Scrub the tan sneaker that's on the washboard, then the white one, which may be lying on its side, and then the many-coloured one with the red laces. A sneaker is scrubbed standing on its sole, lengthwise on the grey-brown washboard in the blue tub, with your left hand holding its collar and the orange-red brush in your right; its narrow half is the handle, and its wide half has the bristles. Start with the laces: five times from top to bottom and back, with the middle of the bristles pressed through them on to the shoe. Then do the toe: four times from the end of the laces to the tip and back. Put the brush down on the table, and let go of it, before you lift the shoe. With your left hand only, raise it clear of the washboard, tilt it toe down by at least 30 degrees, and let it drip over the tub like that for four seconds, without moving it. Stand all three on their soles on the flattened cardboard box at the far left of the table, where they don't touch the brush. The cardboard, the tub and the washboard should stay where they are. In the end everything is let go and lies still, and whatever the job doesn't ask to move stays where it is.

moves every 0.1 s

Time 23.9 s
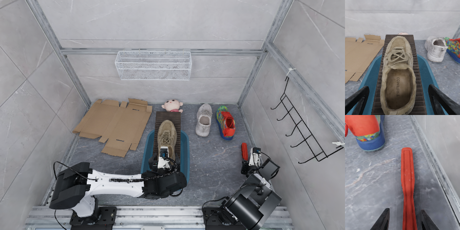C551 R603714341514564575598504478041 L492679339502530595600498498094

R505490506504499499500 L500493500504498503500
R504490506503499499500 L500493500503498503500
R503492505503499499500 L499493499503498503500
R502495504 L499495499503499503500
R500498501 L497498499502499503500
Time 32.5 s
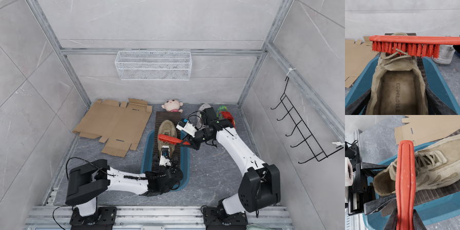C551 R513675346426566507534529590019 L492688348501524597600500499071

R495489495500496504490
R495489495500497504490
R496489495500497503490
R497491496500498503490
R498493497
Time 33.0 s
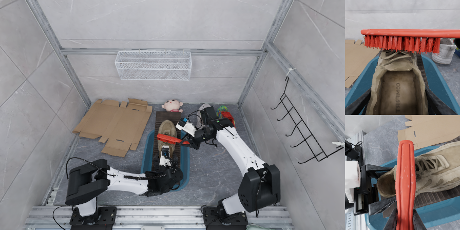C551 R512673345424564506531529591019 L492688348501524597600500499071

R499497497
R500498498
hold
hold
hold
R500504498503495499490
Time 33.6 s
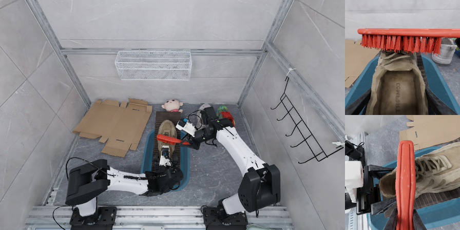C551 R512673344423564504530530591019 L492688348501524597600500499071

R499509495505491498490
R499517505506492498490
R499525516505495499490
R501529531504498499490
R502530541504499499490
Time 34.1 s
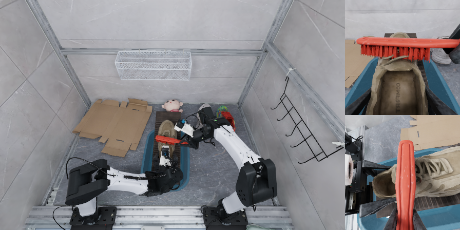C551 R511677347423564502522524594019 L492688348501524597600500499071

R503526542505500499490
R505522549509502497490
R506520550511502497490
R507517543510502496490
R508512537505502496490
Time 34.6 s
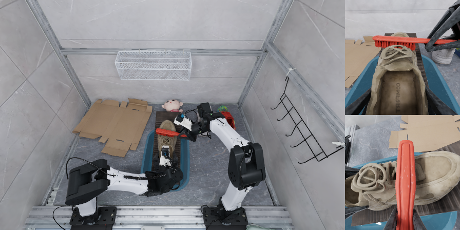C551 R511683362422562506521517596019 L492688348501524597600500499071

R507507531501502497490
R507506513495503497490
R507511492488503497490
R506512469482503497490
R505508457479502497490
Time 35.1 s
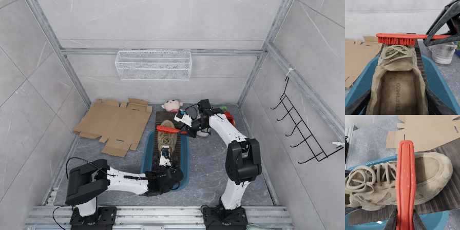C551 R511682365423563504522521595019 L492688348501524597600500499071

R504506460482502498490
R504499457487503498490
R502494454492502499490
R501494455493502499490
R501495458498501499490
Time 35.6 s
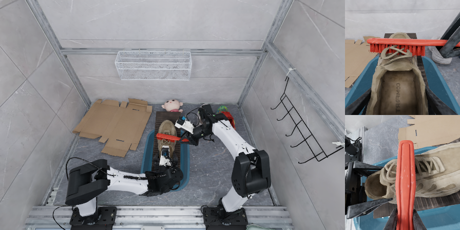C551 R512678351423564500523528593019 L492688348501524597600500499071

R501499464502501498490
R502507486503501498490
R502511511504501498490
R504520534504503497490
R504525545504503497490
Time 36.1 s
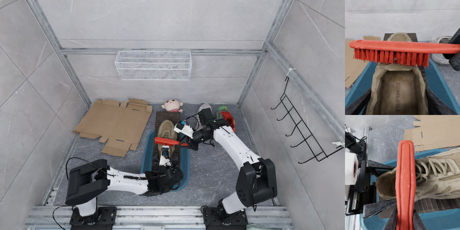C551 R510677345422562500520526594019 L492688348501524597600500499071

R506523549506503497490
R508523552509503496490
R508520553511502496490
R508517544510502495490
R508511537506502496490
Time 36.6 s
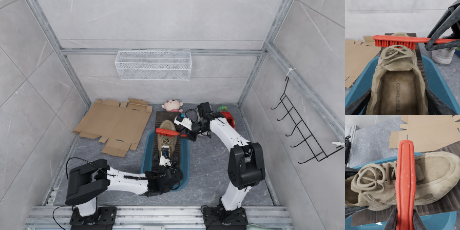C551 R511682363422562506521518596019 L492688348501524597600500499071

R507507530501502496490
R507507512495503497490
R507512492488503497490
R507513469482503496490
R506510457479503497490
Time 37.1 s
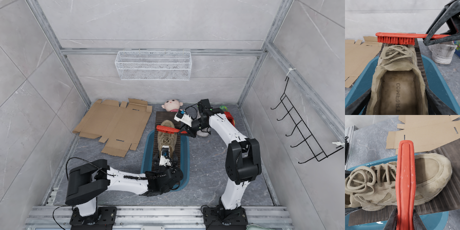C551 R511682365423563504522521595019 L492688348501524597600500499071

R505507460481503497490
R504499457487503498490
R502494454492502498490
R502495455494502499490
R501495459499501499490
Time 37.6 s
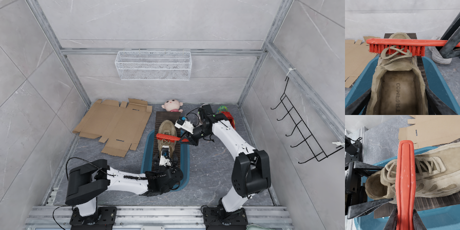C551 R512678350423564500523528593019 L492688348501524597600500499071

R502499465502501498490
R502507488503501498490
R503512511504501498490
R504520534504502497490
R504525544504502497490
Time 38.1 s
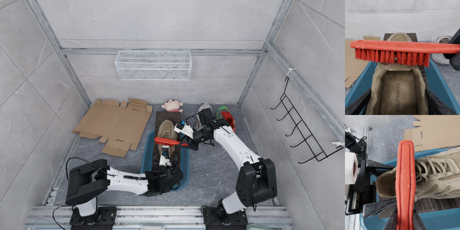C551 R510677346422562500520525595019 L492688348501524597600500499071

R505523549506503497490
R507522548508503496490
R508519543509503496490
R508517539509502495490
R508514532507502496490
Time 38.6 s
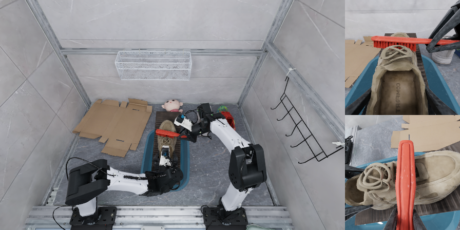C551 R511682361422562505521518596019 L492688348501524597600500499071

R507503533505502496490
R507494535503503497490
R507495528501503497490
R508504514498503496490
R508513502496502496490
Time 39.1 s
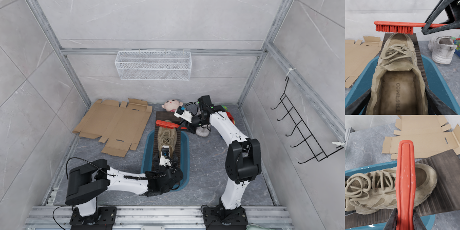C551 R511677370421561510522512597019 L492688348501524597600500499071

R507515501496502496490
R506515503497502496490
R506514504497502496490
R506513503497502496490
R505509502498502497490
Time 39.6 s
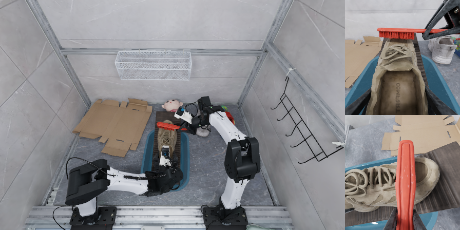C551 R512680370423564508523515596019 L492688348501524597600500499071

R503503502
hold
hold
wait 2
R501507489496501501490
R503514478491502501490
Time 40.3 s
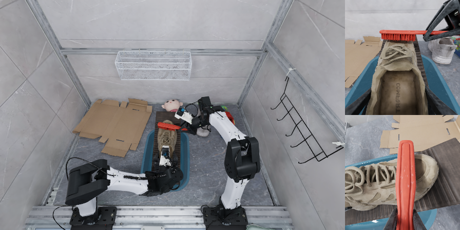C551 R512682370424564509524515596019 L492688348501524597600500499071

R502512464485502501490
R502507450480501500490
R502506450479501499490
R501501446483501498490
R500494444488501499490
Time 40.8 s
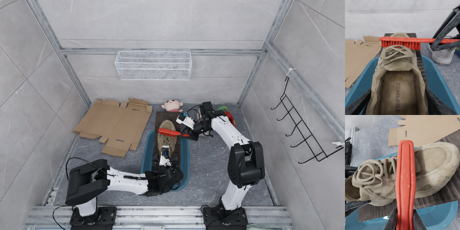C551 R513682361423564504526525593019 L492688348501524597600500499071

R498490447492500499490
R497490449497499499490
R497493455502498499490
R499501479503499499490
R499506501503498499490
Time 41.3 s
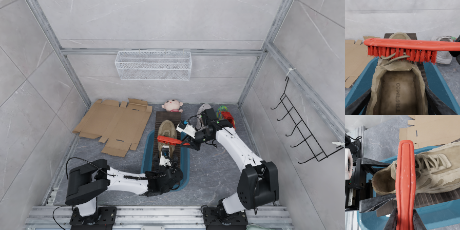C551 R513677346423564504525524594019 L492688348501524597600500499071

R499515523503499499490
R499518537505499499490
R501520542506500498490
R504519546509501497490
R506518548512501496490
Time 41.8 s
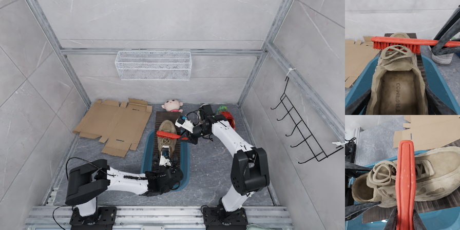C551 R512681358422562505523521595019 L492688348501524597600500499071

R505515540511501495490
R505509535507501496490
R504505529502501496490
R505504512496502497490
R506506494491503497490
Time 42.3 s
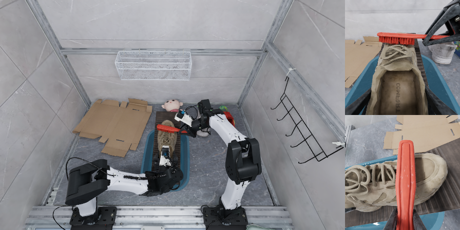C551 R511683368422562507522516596019 L492688348501524597600501499071

R506506472485503497490
R505504458481503497490
R505503457481502498490
R503499448484501498490
R501493448490501498490
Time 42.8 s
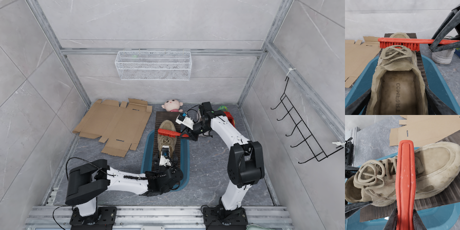C551 R513682359423564503526527593019 L492688348501524597600501499071

R500490449493501499490
R499490449497499499490
R497493456502499499490
R498500480504499499490
R498506501504498499490
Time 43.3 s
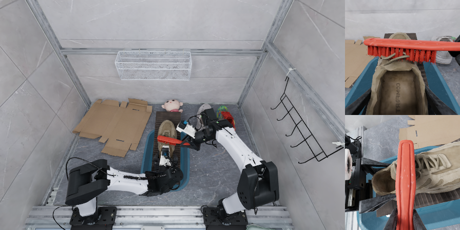C551 R513677346423564504525524594019 L492688348501524597600501499071

R499514523503499499490
R499518536504499499490
R501520542506500498490
R504519546509500497490
R506518548512501496490
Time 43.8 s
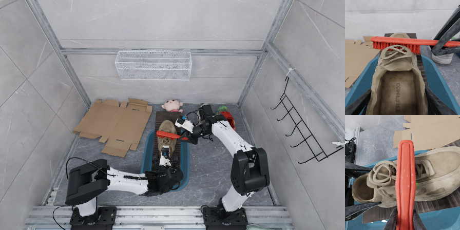C551 R512681358422562505523522595019 L492688348501524597600501499071

R506515541511501495490
R505509534507501496490
R505504529503501496490
R504504512496502497490
R505506494491503497490
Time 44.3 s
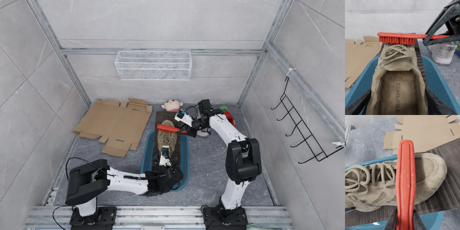C551 R512683368422562508522516596019 L492688348501524597600501499071

R505506472485502497490
R505504458481502498490
R504503456481502498490
R503499447483502498490
R501493446488501498490
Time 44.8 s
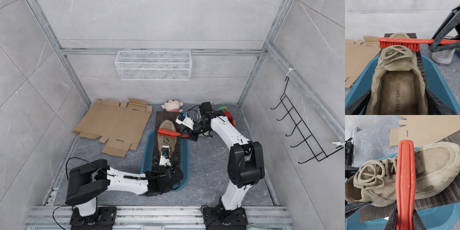C551 R513682359423564503526527593019 L492688348501524597600501499071

R501490448492501498490
R499485448497498498490
R498481453501496499490
R500489481502493500490
R501498509503491502490
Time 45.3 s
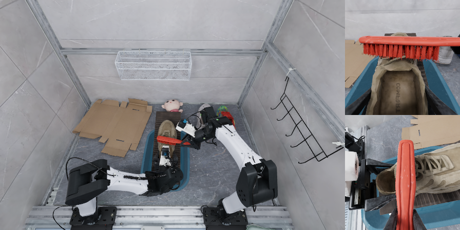C551 R513675346424565500522526594019 L492688348501524597600501499071

R500506526502490502490
R500509533505489503490
R499505529509489504490
R497500524511489505490
R496498518510491504490
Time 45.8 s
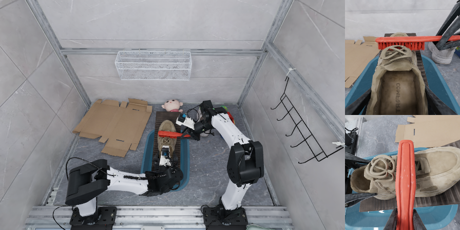C551 R515680360425566498513518597019 L492688348501524597600501499071

R496498515510491504490
R496499512511492504490
R497499511511493504490
R497500511511494504490
R496499508508496504490
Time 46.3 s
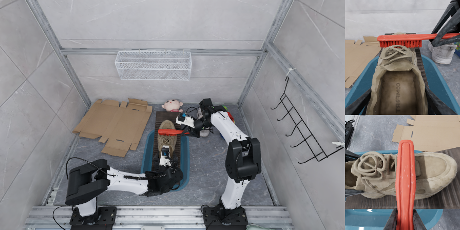C551 R515682365424565501506506600019 L492688348501524597600501499071

R496500507507496503490
R496502506507496503490
R497504507508495503490
R498506507509495503490
R498507505506496502490
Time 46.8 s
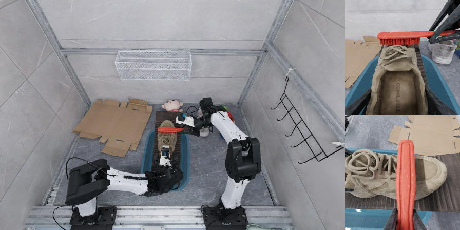C551 R515682368424565505502496600019 L492688348501524597600501499071

R498506501503497502490
R497505499501498502490
R497505497
R498505497
R498505496
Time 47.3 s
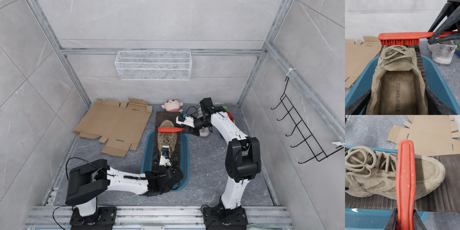C551 R515683369424564506501493600019 L492688348501524597600501499071

R498503497
R498501497
R498500498
R498500499
hold
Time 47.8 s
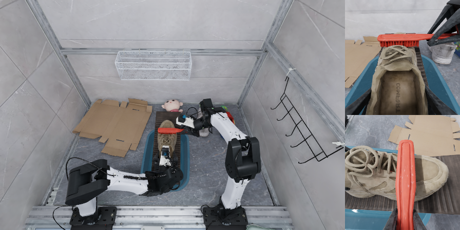C551 R514683368423563505501493600019 L492688348501524597600501499071

hold
hold
hold
R500505511507500500490
R499511523514500499490
R500509531516500499490
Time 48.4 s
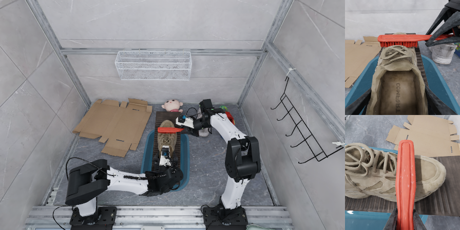C551 R514685370422562507500490599019 L492688348501524597600501499071

R502504536515500498490
R504500540510501497490
R506497546506502496490
R509497547502504495490
R511498541498505494490
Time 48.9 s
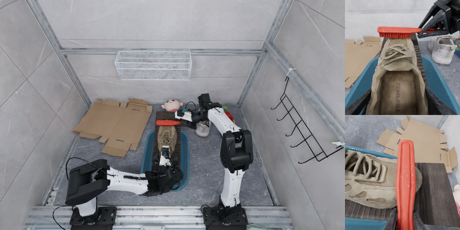C551 R512684382419558509497481598019 L492688348501524597600501499071

R511502522498505494490
R510505506498505494490
R510509485497504494490
R510511471495504494490
R509511459491504494490
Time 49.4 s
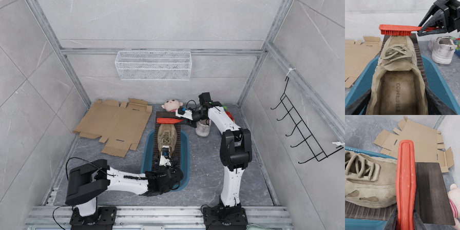C551 R513684383418557510499482598019 L492688348501524597600501499071

R508515453487503493490
R507511461490503493490
R506509467493503493490
R505506485500503493490
R504504502507502493490
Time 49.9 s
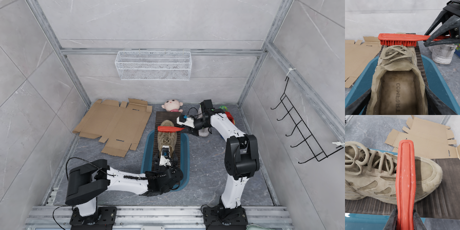C551 R514686372419558507500488599019 L492688348501524597600501499071

R504502519510502493490
R505499529513502493490
R506497538510503493490
R506496546506503493490
R506497545502503494490
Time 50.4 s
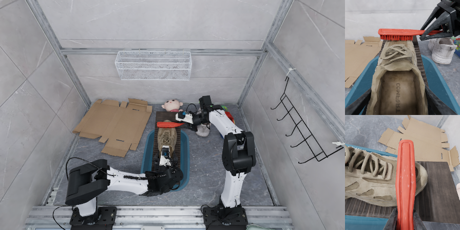C551 R512684380419558509498481598019 L492688348501524597600501499071

R508498538498504494490
R510502519497504494490
R510505505498505494490
R510509485497504494490
R509511472495504494490
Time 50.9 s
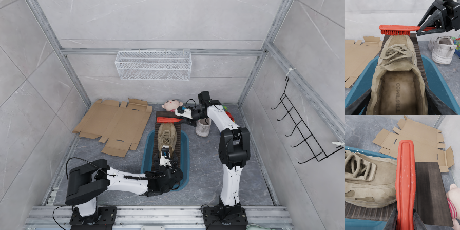C551 R512684385419557509498481598019 L492688348501524597600501499071

R509511460491504494490
R508515453487504493490
R507512461490504493490
R506509466493503493490
R504506486501502493490
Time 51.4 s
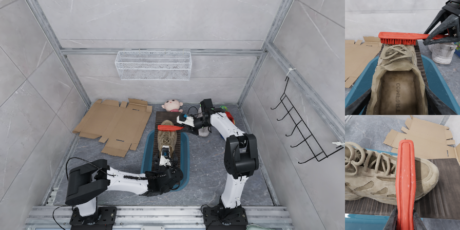C551 R514686372419558507500488599019 L492688348501524597600501499071

R504504503507502493490
R505502519511502493490
R505499529513502493490
R506497538510502493490
R506496545506503493490
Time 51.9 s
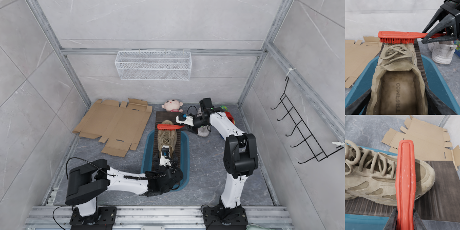C551 R513685375419558509498483598019 L492688348501524597600501499071

R506497543501503494490
R508498536498504494490
R509502520497504494490
R510505505498505494490
R510509485497504494490
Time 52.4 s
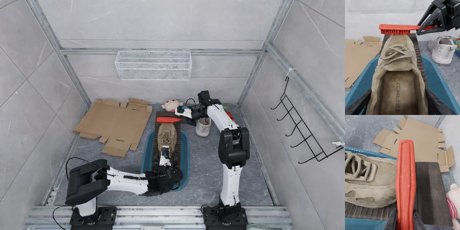C551 R512684386419558509498482598019 L492688348501524597600501499071

R509511473495504495490
R509508473495504494490
R508511471491504493490
R507511474491504493490
R507510472490504493490
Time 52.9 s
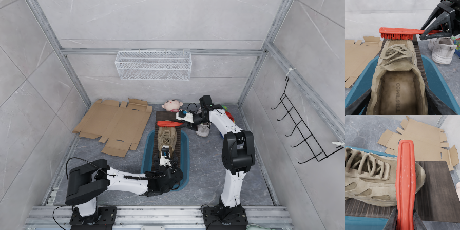C551 R513685380418557509499483599019 L492688348501524597600501499071

R508511471489503493490
R506510478490503493490
R505502475492502493490
R505494470493502493490
R505494472494502493490
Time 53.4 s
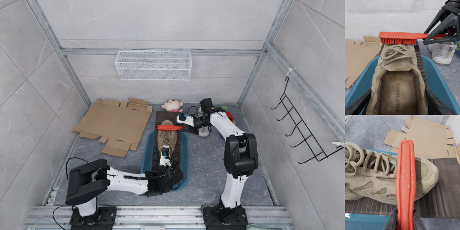C551 R514685372420559506500490600019 L492688348501524597600501499071

R504494480495502494490
R503494491498502495490
R504495495499502496490
R503494496500502496490
R503494497501502496490
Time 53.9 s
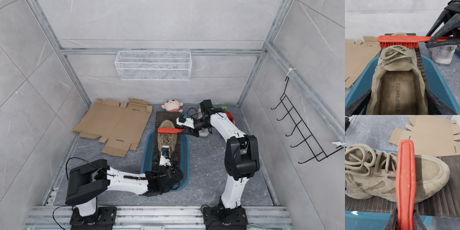C551 R514685369421561504500494600019 L492688348501524597600501499071

R503493497501502497490
R502494498
R501497499
hold
hold
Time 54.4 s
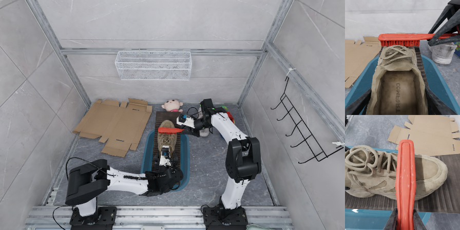C551 R515683368423563505501493600019 L492688348501524597600501499071

hold
hold
R498506511507499500490
R497511522514499499490
R498510531516499499490
R500506537516499498490
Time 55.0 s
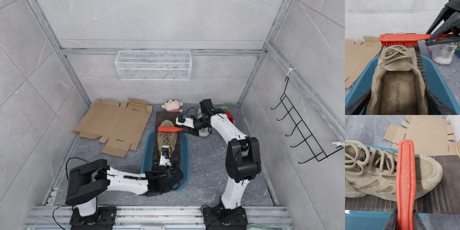C551 R514685372423563510501485599019 L492688348501524597600501499071

R500502540510499499490
R501500545504499499490
R502500545501500499490
R503502537497500499490
R506506517496501499490
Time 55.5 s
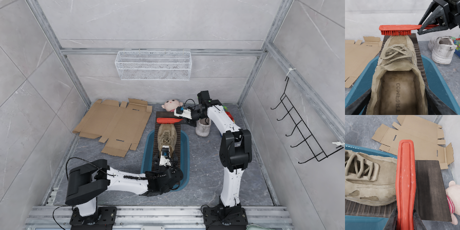C551 R512682385423562512499481598019 L492688348501524597600501499071

R506509504496501499490
R506513484495501499490
R505515471494501500490
R505516458490501499490
R505518453487501498490
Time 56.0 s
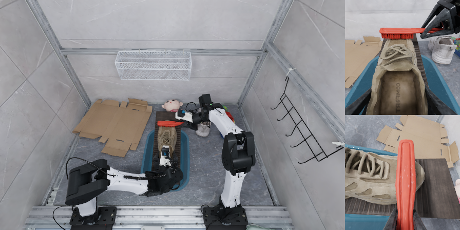C551 R513683380422561510501484599019 L492688348501524597600501499071

R504508460488500498490
R503500462490499497490
R510488471493500498490
R520477479497501499490
R531477488499505501490
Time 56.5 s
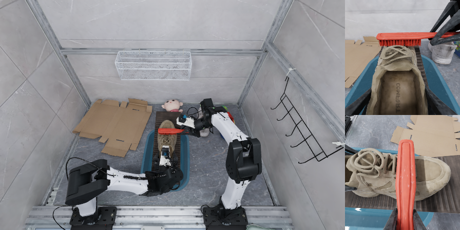C551 R515682366423564503500495600019 L492688348501524597600501499071

R540482495500508501490
R544489498500510502490
R543495496499510503490
R542499493497510503490
R540499493498510504490
